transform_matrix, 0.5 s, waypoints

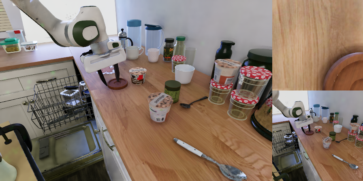R 541 21 31, 13 -7 -99, 94 -32 15, 58. Camera 129 -542 384, 62 59 -51, 68 -73 -2
matrix: 0.323 0.937 0.132 0.541 0.946 -0.316 -0.074 0.021 -0.027 0.148 -0.989 0.031; gripper: 0.058

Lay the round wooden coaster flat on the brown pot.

matrix: 0.333 0.934 0.132 0.542 0.943 -0.329 -0.049 0.025 -0.003 0.141 -0.990 0.022
